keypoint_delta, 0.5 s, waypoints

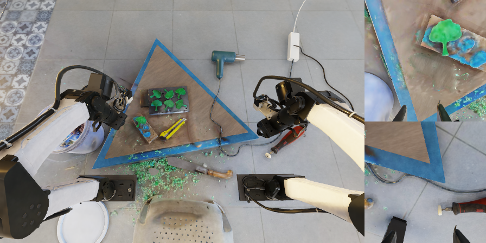R 329 611 167, 0 100 -1, 90 1 44, 51. L -250 620 208, 3 99 12, 87 4 -50, 27. Camera 755, 0 95 31, 100 0 0

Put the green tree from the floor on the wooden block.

done
